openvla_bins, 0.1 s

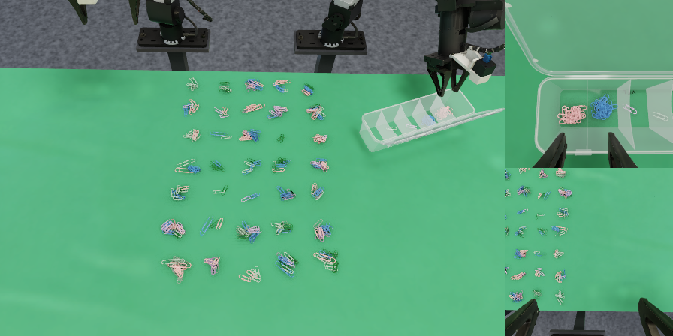R -270 -286 717, -1 84 54, -100 0 -2, 93. L 477 -192 923, 17 86 48, -94 28 -17, 40. Camera 816, 1 -47 -88

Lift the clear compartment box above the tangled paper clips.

128 128 128 128 128 128 255 130 134 131 128 128 128 110
